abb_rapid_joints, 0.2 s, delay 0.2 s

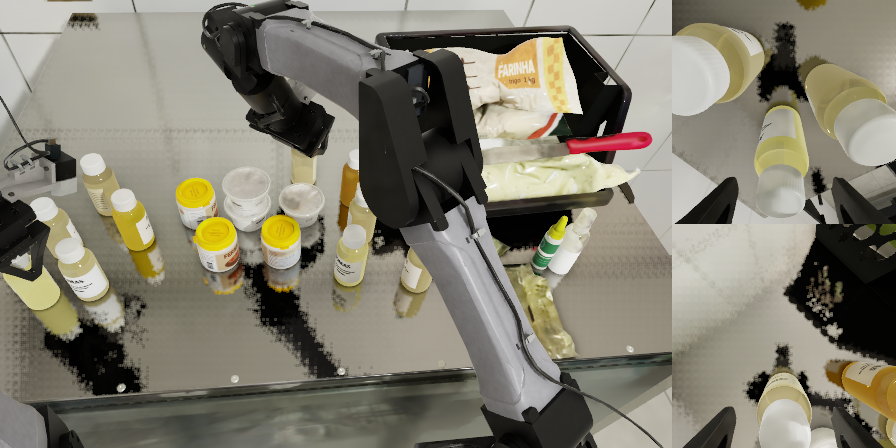R joints 33 141 132 -70 31 69, 481 -24 92, 39 -35 -85, -64 -77 1, 67. L joints 21 96 70 -65 0 57, 269 338 95, -1 0 -100, -59 -81 0, 66. Camera -98 16 580, 63 -12 -77, -11 -99 6
T_ROB_R: MoveAbsJ [32.5,141.3,132.0,-70.1,30.7,69.1], vmax, fine, tool0;
T_ROB_R: g_MoveTo 66.7;
T_ROB_L: MoveAbsJ [20.7,95.6,70.3,-65.0,0.3,57.1], vmax, fine, tool0;
T_ROB_L: g_MoveTo 65.9;

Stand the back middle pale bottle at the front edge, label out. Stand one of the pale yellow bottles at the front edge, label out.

T_ROB_R: MoveAbsJ [32.5,141.2,131.8,-70.1,30.7,69.1], vmax, fine, tool0;
T_ROB_R: g_MoveTo 65.7;
T_ROB_L: MoveAbsJ [20.7,96.7,70.4,-63.8,0.5,57.5], vmax, fine, tool0;
T_ROB_L: g_MoveTo 65.7;
